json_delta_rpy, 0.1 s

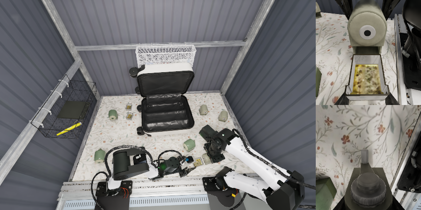R 121 -253 110, 2 -10 -99, -98 -22 0, 49. L 98 -150 56, 20 -92 -33, -98 -22 1, 46. Camera -124 49 873, 65 -1 -76, -4 -100 -2

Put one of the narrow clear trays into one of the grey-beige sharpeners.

{"right": {"grip": 0.40}, "left": {"position": {"x": 0.7, "y": -2.8, "z": 0.4}, "grip": 0.38}}
